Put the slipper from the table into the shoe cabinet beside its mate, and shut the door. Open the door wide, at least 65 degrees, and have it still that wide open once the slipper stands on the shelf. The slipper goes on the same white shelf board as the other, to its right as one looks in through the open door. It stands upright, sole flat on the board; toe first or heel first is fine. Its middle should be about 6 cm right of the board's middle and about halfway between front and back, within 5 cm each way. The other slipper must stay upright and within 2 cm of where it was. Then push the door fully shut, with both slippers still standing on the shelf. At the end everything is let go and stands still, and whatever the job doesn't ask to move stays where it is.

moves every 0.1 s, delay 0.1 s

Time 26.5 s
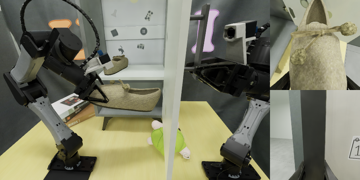C524 R529522321406471484482501598030 L476550360569567525534500406081

R504491500499499504490 L536455569516457488490
R504491500499499504490 L540459573515458487490
R503491499499499504490 L542462577515458487490
R503491499499499504490 L541471581514459489490
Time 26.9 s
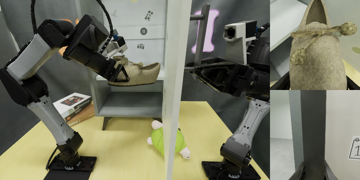C524 R529522321406471484482501598030 L491542380556559558570505429081

R503491500499499504490 L537473583513460488490
R504490500499499504490 L532482584512461488490
R504490500499499504490 L527490584512462490490
R504491500499499504490 L519496574511469492490
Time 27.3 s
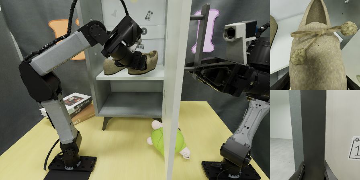C524 R529522321406471484482501598030 L505540404534552579591503459081

R504491500499499504490 L512498566510474493490
R504491500499499504490 L505498555509482494490
R503491499499499504490 L502497551508488495490
R503491499499499504490 L501497542508492497490
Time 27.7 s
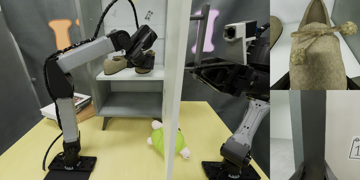C524 R529522321406471484482501598030 L510544423521547586597498477081

R503491500499499504490 L502501534506495500490
R504491500499499504490 L504503521504497502490
R504491500499499504490 L504503513503498502490
R504491500499499504490 L501502508503498503490
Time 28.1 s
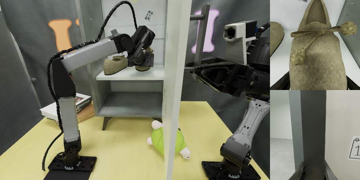C524 R529522321406471484482501598030 L511544430521545587598496479081

R503491499499499504490 L498500507503497503490
R503491499499499504490 L497500506503497503490
R503491500499499504490 L496500506503496503490
R504491500499499504490 L496501506503496503490
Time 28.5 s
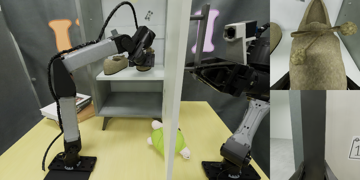C524 R529522321406471484483501598030 L512544430522544587597496478081

R504491500499499504490 L496501506503496503490
R504491500499499504490 L496501504502497502490
R503491499499499504490 L497500502
R503491499499499504490 L498499501
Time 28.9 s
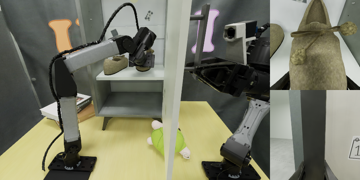C524 R529522321406471484483501598030 L511545431518543588598499480081

R504491500499499504490 L498499500
R504491500499499504490 L498499500
R504491500499499504490 L498499500
R503491499499499504490
R503491499499499504490 L498499500
R503491500499499504490 L498499500
R504490500499499504490 L498499500
R504491500499499504490 L498499500
R504490500499499504490 L498499500
R504491500499499504490 L498499500
R503491500499499504490 L498499500
R504491500499499504490 L498498500
R503491499499499504490
R504491500499499504490 L499499500
R503491500499499504490 L499502500
R504491500499499504490 L499505500
R503491499499499504490 L499506500
R503491500499499504490 L499507500
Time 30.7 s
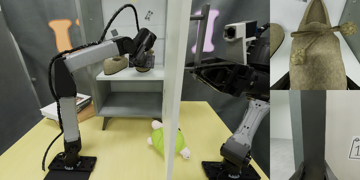C524 R529522321406471484483501598030 L511546431517543589598501481081

R504491500499499504490 L500506500
R504490500499499504490 L500506500
R504491500499499504490 L501505500
R503491499499499504490 L501505500
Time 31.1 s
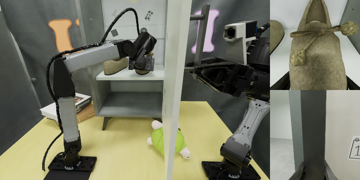C524 R529522321406471484483501598030 L510549431516543589598501481081

R504491500499499504490 L502506500
R503491500499499504490 L502507500
R504491500499499504490 L500500500500500500490
R503491500499499504490
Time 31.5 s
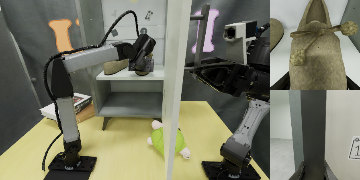C524 R529522321406471484483501598030 L510550431517542589598500482081

R504491500499499504490
R503491499499499504490
R504491499499499504490 L500500500500500500514
R504491500499499504490 L500500500500500500513
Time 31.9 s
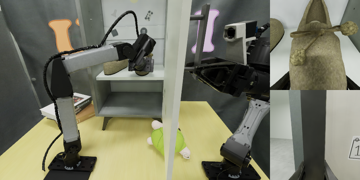C524 R529522321406471484483501598030 L510550431516542589598500482081

R504491500499499504490 L501500500500500500512
R503491500499499504490 L504502498
R503491499499499504490 L506503497498503500500
R503491499499499504490 L506505497498503500500
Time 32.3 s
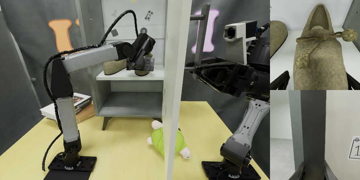C524 R529522321406471484483501598030 L509548432514540591599500484092

R504491500499499504490 L505506497498503500500
R504491500499499504490 L505506497498503501500
R504491500499499504490 L502504485498503501500
R503491499499499504490 L499501473
